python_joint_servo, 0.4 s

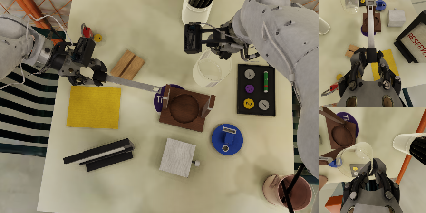R joints 35 -89 -82 -62 -1 -47 -5, 561 -149 192, 12 27 -95, 99 4 14, 4. L joints -8 -63 59 -50 52 -47 63, 470 168 147, -14 -81 -57, -98 18 0, 28. Camera 215 -20 915, 23 2 -97, 7 -100 0
right.servo_j([0.615, -1.548, -1.423, -1.076, -0.010, -0.822, -0.086])
right.gripper.move(0.004)
left.servo_j([-0.147, -1.105, 1.023, -0.864, 0.911, -0.828, 1.105])
left.gripper.move(0.028)

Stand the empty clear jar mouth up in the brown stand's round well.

right.servo_j([0.627, -1.599, -1.339, -1.116, 0.057, -0.808, 0.030])
right.gripper.move(0.000)
left.gripper.move(0.000)
